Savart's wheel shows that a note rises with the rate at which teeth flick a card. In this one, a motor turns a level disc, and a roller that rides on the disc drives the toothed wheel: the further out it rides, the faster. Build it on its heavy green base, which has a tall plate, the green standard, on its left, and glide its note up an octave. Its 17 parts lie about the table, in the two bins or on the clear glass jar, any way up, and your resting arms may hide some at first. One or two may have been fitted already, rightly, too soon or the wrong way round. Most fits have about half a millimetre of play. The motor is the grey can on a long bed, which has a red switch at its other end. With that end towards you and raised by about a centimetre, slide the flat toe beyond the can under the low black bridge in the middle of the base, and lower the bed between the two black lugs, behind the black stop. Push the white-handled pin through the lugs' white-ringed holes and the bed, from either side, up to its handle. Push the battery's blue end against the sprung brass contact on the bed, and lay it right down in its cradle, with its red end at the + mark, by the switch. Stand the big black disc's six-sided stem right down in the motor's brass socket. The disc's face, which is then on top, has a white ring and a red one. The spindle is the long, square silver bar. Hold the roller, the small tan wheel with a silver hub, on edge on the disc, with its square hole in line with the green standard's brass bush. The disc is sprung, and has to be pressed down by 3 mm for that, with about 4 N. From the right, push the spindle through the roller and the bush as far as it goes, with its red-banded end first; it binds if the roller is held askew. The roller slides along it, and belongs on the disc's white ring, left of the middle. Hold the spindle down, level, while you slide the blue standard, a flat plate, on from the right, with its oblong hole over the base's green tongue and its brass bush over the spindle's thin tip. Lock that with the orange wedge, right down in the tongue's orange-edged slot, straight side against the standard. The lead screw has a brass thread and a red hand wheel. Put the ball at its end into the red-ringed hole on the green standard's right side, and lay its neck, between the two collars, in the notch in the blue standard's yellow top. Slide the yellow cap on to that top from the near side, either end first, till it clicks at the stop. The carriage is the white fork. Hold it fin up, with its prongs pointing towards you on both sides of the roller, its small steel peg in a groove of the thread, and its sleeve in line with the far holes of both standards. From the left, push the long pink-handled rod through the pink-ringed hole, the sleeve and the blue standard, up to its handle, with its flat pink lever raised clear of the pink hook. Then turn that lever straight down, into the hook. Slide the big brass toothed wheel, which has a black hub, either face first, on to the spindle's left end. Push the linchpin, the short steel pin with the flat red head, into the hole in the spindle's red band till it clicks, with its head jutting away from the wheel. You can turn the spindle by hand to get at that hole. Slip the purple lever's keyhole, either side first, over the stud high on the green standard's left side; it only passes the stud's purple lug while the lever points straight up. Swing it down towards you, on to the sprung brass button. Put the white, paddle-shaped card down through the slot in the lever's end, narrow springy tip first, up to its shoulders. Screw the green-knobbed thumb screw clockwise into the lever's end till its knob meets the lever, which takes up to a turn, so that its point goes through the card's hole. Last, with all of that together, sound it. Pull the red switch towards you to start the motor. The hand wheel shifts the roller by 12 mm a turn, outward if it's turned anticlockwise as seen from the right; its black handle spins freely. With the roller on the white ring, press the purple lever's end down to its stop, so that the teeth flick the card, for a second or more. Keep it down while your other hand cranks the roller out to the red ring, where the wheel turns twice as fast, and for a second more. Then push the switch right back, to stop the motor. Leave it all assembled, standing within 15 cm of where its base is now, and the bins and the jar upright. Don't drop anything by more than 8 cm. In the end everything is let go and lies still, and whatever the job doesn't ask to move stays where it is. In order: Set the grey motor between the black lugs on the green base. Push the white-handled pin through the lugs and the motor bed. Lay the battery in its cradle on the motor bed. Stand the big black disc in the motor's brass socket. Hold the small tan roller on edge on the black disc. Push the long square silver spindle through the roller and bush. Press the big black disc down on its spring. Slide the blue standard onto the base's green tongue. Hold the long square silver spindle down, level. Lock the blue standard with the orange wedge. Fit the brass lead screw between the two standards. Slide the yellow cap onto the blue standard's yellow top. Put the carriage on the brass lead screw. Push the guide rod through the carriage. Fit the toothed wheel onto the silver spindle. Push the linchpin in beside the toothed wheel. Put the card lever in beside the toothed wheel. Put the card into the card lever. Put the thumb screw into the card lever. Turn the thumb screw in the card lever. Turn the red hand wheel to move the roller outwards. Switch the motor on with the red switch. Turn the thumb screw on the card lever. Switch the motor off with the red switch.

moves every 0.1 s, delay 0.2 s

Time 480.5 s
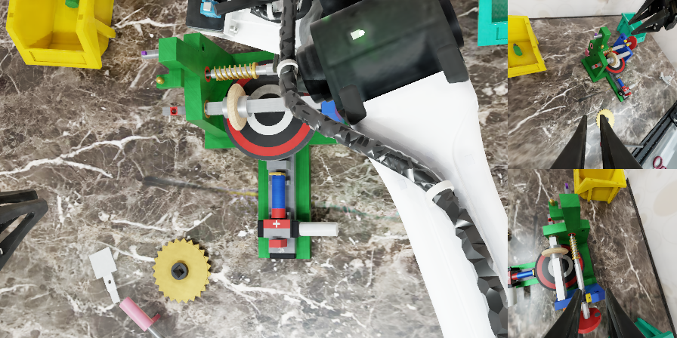C571 R464630291447579531526481595033 L398626254551572548583474451018

R534505516490527495500
R536507516491528495500
R538506517492528494500
R538505518494528495500
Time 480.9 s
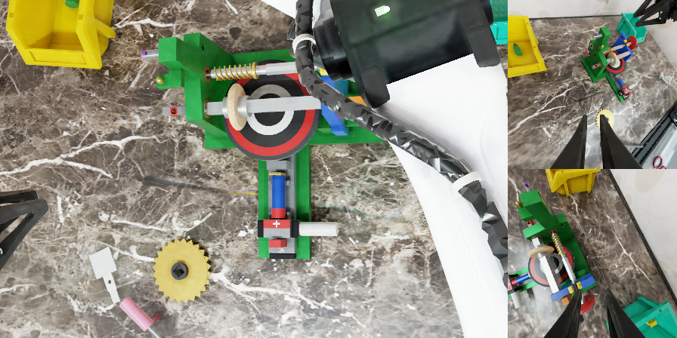C571 R471628296455582536547487588033 L398626254551572548583474451018

R539505519495528495500
R540507518495528495500
R541507519496528495500
R541507519497528496500
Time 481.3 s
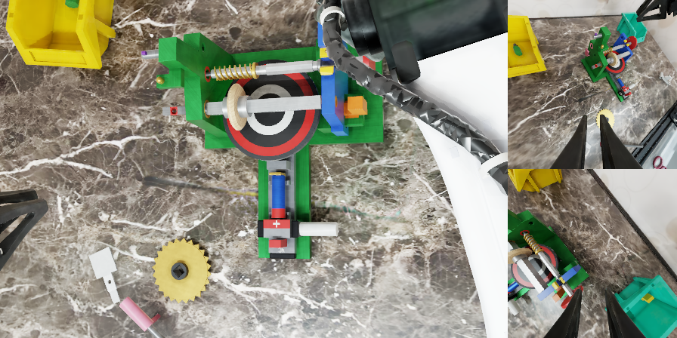C571 R481629302468585542568490572033 L398626254551572548583474451018

R542507518497528496500
R543507519498528496500
R543507519498528497500
R543508518498528497500
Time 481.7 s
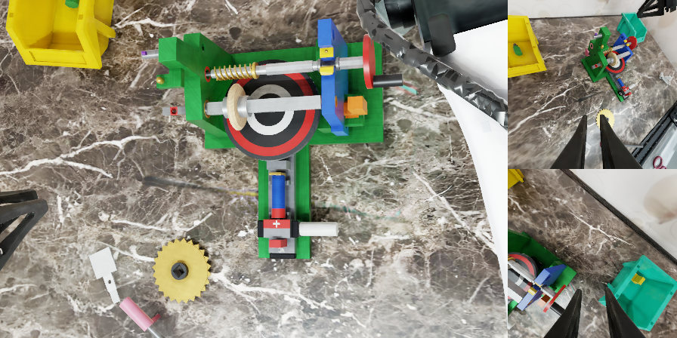C571 R490630307478586545582491557033 L398626254551572548583474451018

R544509517499528497500
R544510516499528498500
R544511515499528498500
R543512517500528499500
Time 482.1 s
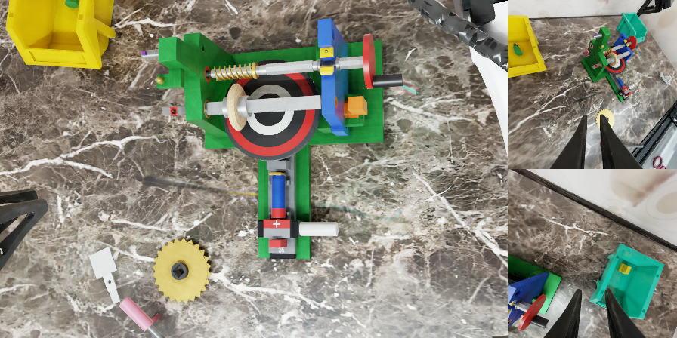C571 R502633313491587548594491533033 L398626254551572548583474451018

R543513517500528499500
R541516515500528500500
R540518515500528501500
R533523512498525501500
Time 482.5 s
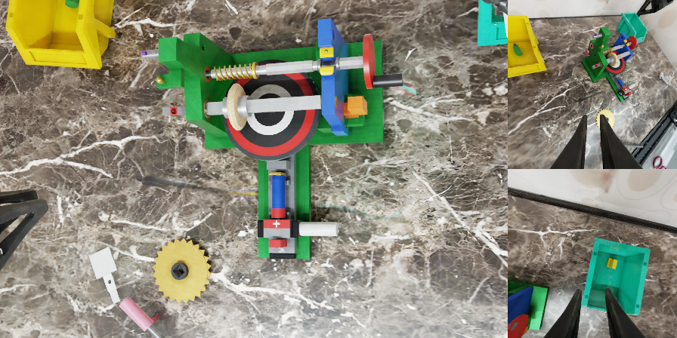C571 R511637318499588547599493513033 L398626254551572548583474451018

R525524512498521502500
R518523508498517502500
R514520503497514501500
R513514503499511499500
